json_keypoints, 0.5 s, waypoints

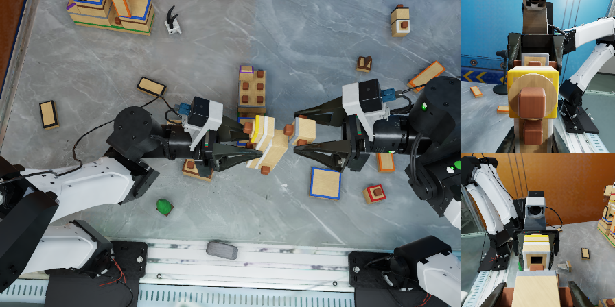R 186 -64 270, 4 99 -9, 99 -5 -10, 54. L 182 6 220, -2 -99 10, -99 3 11, 31. Camera -30 42 792, 32 0 -95, 4 -100 1
{"right": {"points": [181.3, -183.5, 281.1, 148.7, -62.4, 273.5, 222.5, -65.8, 266.0]}, "left": {"points": [185.1, 125.8, 208.0, 156.8, 7.3, 222.8, 207.9, 5.5, 217.2]}}

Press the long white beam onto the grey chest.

{"right": {"points": [179.8, -178.5, 275.3, 167.8, -58.2, 266.9, 201.1, -59.9, 263.1]}, "left": {"points": [185.1, 125.8, 208.1, 172.4, 6.7, 221.1, 192.3, 6.1, 218.9]}}
